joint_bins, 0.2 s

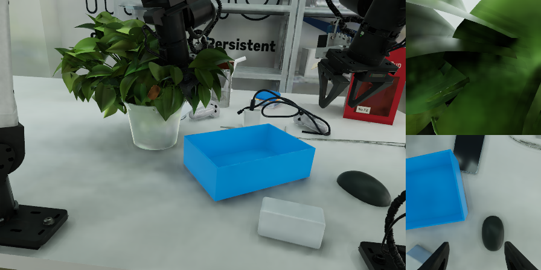R joints 18 67 60 -62 -2 -3, 242 -223 169, 33 15 -93, 37 -93 -1, 63. L joints -38 97 78 -49 -8 -4, 326 89 137, 38 -11 -92, -50 -86 -11, 56. Camera -296 -18 281, 93 9 -35, 11 -99 4

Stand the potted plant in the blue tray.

157 153 147 137 139 164 169 142 118 142 103 140 122 152
